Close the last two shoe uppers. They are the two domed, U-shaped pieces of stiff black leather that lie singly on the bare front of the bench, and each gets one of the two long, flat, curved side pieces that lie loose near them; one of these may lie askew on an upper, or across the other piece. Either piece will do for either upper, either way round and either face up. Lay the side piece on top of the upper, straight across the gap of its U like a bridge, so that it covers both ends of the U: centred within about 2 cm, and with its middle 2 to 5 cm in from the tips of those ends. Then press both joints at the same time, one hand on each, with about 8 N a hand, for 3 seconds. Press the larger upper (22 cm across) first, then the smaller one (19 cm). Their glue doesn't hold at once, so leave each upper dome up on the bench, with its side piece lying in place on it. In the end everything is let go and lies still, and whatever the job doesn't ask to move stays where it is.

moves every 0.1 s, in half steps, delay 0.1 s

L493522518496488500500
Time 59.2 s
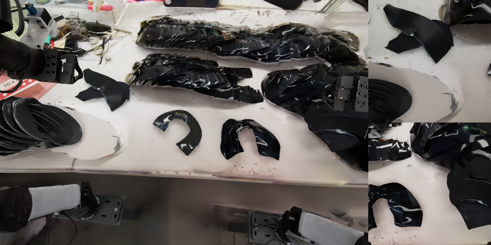C563 R593598313503586551600503491095 L424602332506589546599499490095

L486544539494476500500
L485552545492472501500
L481560555492466499500
L478556560494460498500
L479550553496462500500
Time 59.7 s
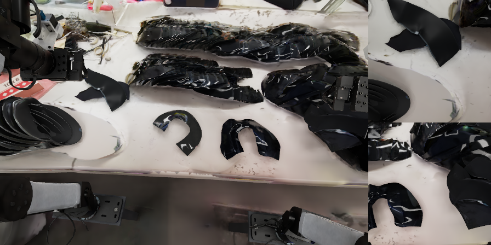C563 R593598313503586551600503491095 L422611340500591541600498504095

L480554557494462500500
L478556558494460498500
L479552551494462498500
L477556554494460498500
L479556553494458498500
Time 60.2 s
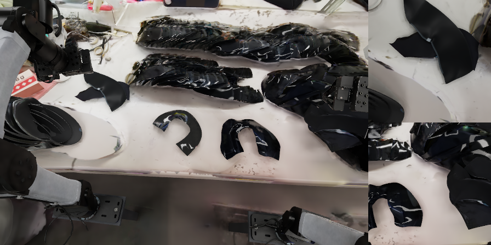C563 R593598313503586551600503491095 L419623351493594534597498526095

L481550549496462498500
L479550553496462498500
L478546558498460498500
L479538555498462500500
L477544556498460498500
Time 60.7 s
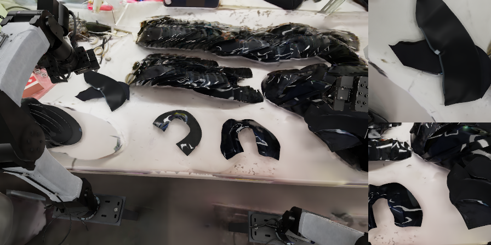C563 R593598313503586551600503491095 L416636361488596526588499547095

L477546556496458498500
L479540549496462498500
L477548552496460498500
L475552550494458496500
L477546546496462496500
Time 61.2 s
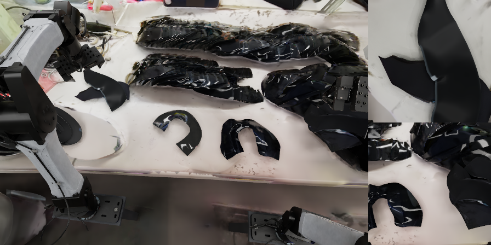C563 R593598313503586551600503491095 L414646372486597520577498564095

L475552544494460496500
L474552536492460497500
L472548536492462497500
L479536517492472499500
L480530507490474499500
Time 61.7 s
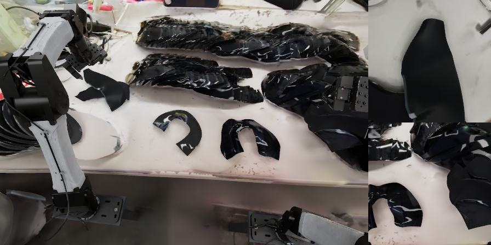C563 R593598313503586551600503491095 L411656383486597517562495578095

L482524503490478499500
L483524509492478499500
L482530501490480499500
L484528495488482499500
L486524495488484499500
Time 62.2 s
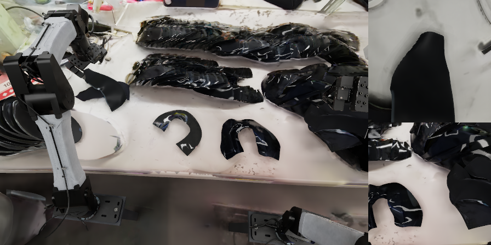C563 R593598313503586551600503491095 L409660387486598515554495584095

L488522495490486499500
L488522495490486499500
L488524493490488499500
L489520491490490499500
L491516487490492499500
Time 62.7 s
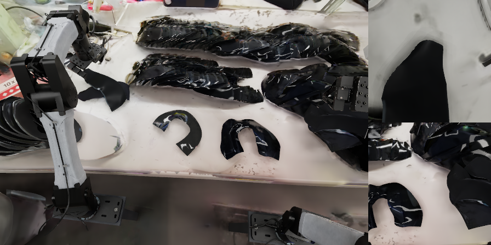C563 R593598313503586551600503491095 L408662389486598514549495587095

L491512485490494499500
L493510484490494499500
L493512484490494499500
L493512484490496499500
L493512484492496501500
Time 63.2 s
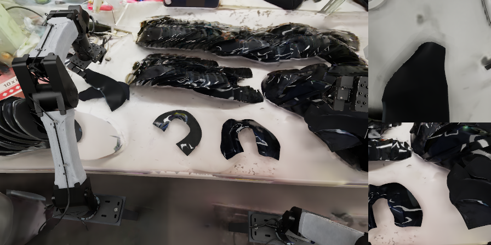C563 R593598313503586551600503491095 L408663389486598512548496588095

L495506488494498500500
L500502494
hold
hold
hold
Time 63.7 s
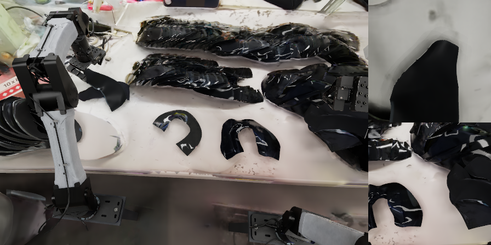C563 R593598313503586551600503491095 L407664387486599509547499588095

hold
L494518500498500500500
L488534501496500500500
L488544501494500500500
L490544501494500500500
L492536502496500500500
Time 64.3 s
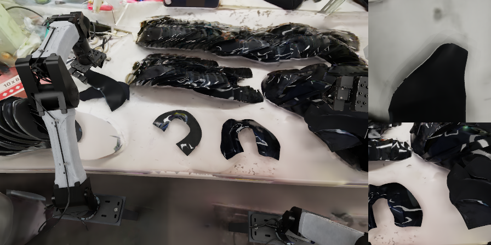C563 R593598313503586551600503491095 L406670386487599505546502589095

L494526504498502500500
L494518506
L494516506500502500500
L494516506
L496518504
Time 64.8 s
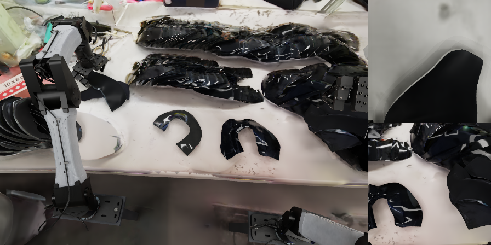C563 R593598313503586551600503491095 L406673387487599504546503589095

L496518500498502500495
L496516498496502500495
L496516498496502500492
L498516494496502500492
L498516492496502500492
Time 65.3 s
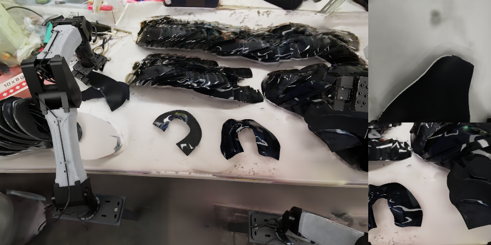C563 R593598313503586551600503491095 L406673388487599505546502589084

L497516490494502500492
L497516488494500500492
L497514486492500501492
L497514486492500501492
L497514484492500501492
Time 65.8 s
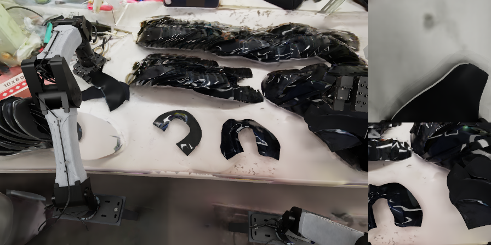C563 R593598313503586551600503491095 L406673389487599506546501589072

L497514484492500501492
L497514484492500501495
L499514484492500501495
L499506484492500501506
L497498484492500501500
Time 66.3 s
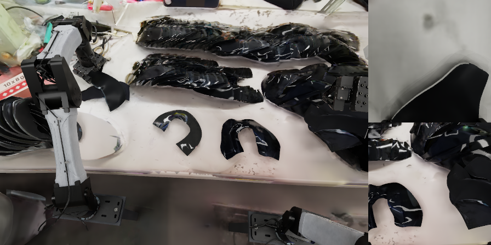C563 R593598313503586551600503491095 L406673389487599506546501589071

L501478480492500501500
L502458474492500501500
L510428461494500498500
L515398457
L516400467
L513406487508500499500
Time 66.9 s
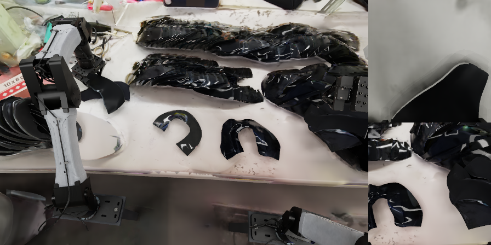C563 R593598313503586551600503491095 L407670381487599496546510588071

L510420507514500501500
L509432513516500501500
L507434520518500501500
L507434522520500501500
L505436520518500501500
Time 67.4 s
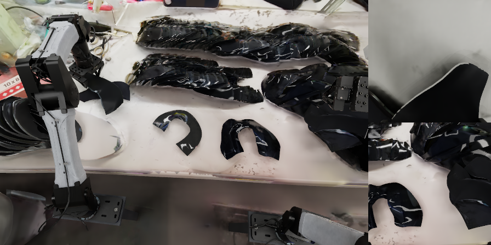C563 R593598313503586551600503491095 L407667379487599495546510588071

L503446518516500501500
L503468514510500499500
L504496506
L506512500
L506516498
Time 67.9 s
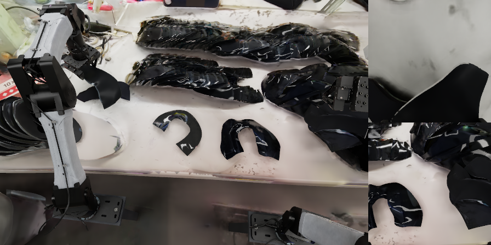C563 R593598313503586551600503491095 L406658382486599504546503589071

L506516498
L504514498
L504514498
L502514498
L502514498
L502514498
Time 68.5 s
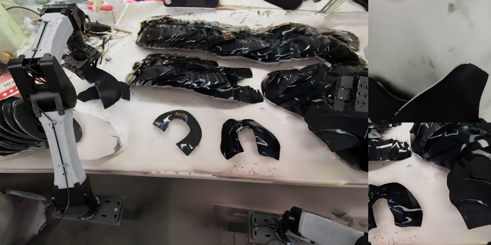C563 R593598313503586551600503491095 L407658382487599504546503589071

L500514498
L500512498
L500508498
hold
hold
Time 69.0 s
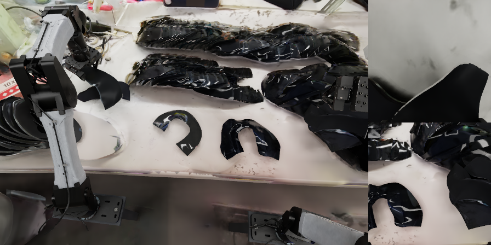C563 R593598313503586551600503491095 L407660382487599502546504589071

hold
hold
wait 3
L523492485504498500500
L548486469506496498500
L545476475510496499500
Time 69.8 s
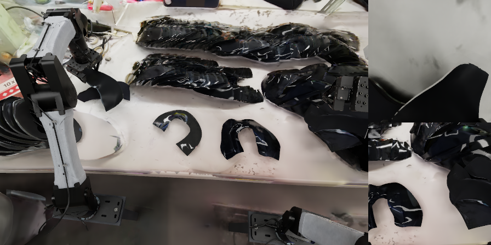C563 R593598313503586551600503491095 L410665377488599495546510588071

L552444491522496499500
L554434495530494498500
L563440476526492498500
L547450487522492499500
L552456491522492497500
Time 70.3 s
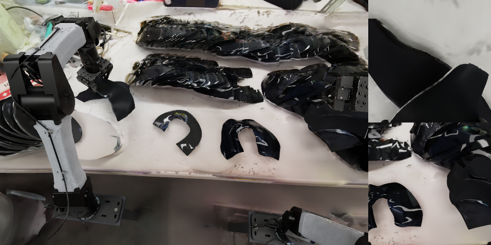C563 R593598313503586551600503491095 L422661369489599501545505589071

L553462485522492497500
L562462468520490495500
L549458483520492497500
L553456489522492495500
L555464483522492495500
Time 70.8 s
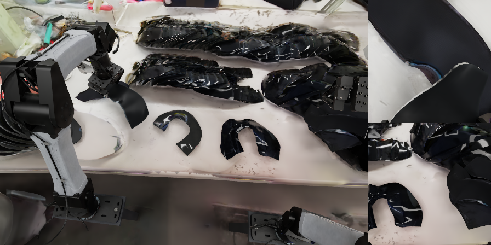C563 R593598313503586551600503491095 L433658363490599506544499590071

L564468466520490495500
L551466479518492495500
L553464485520492495500
L555470481522490495500
L562474466520490495500
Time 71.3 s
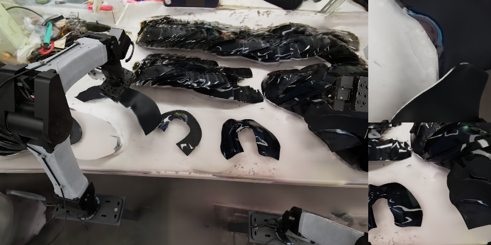C563 R593598313503586551600503491095 L445658355492599510541494591071

L549472479518492497500
L549470485520490497500
L551476481520488497500
L558480466520488497500
L545476479518490497500
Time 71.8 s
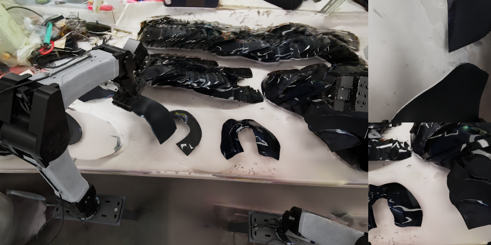C563 R593598313503586551600503491095 L458658346493599514539489591071

L545474483520488497500
L547478483520486497500
L554482471520488497500
L547480479518490497500
L537484486518490497500
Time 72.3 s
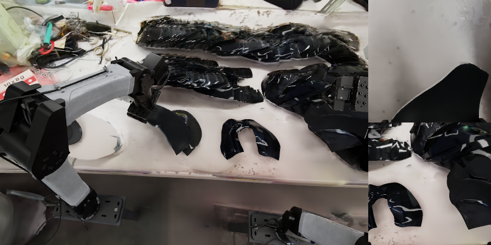C563 R593598313503586551600503491095 L470659337494598519538485591071

L530490492516488499500
L525494490514490501500
L528494492512492499500
L522494497510492499500
L514496499510492501500
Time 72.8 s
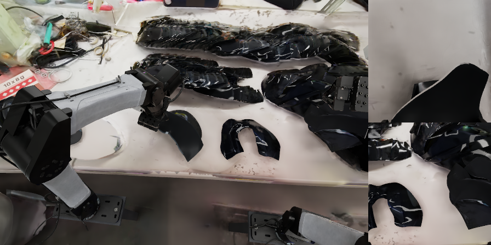C563 R593598313503586551600503491095 L476660334494597522535481592071

L510498501508494501500
L504504502506494504500
L498510506502496504500
L496514506500496506500
L496516506500498506500
